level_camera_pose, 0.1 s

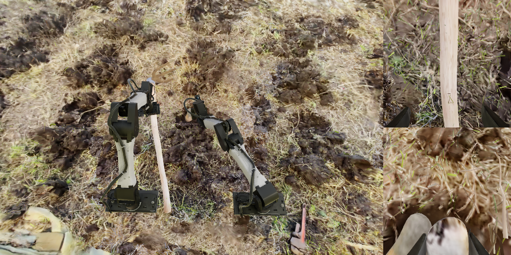R 22 1147 781, -14 62 77, 98 -1 19, 43. L -250 1019 667, -4 97 25, 99 1 15, 75. Camera 1170, -1 87 49, 100 1 0
R505787445486562577598499519043 L437755417496597525599501515075

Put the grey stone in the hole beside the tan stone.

R506793443485565574598500520000
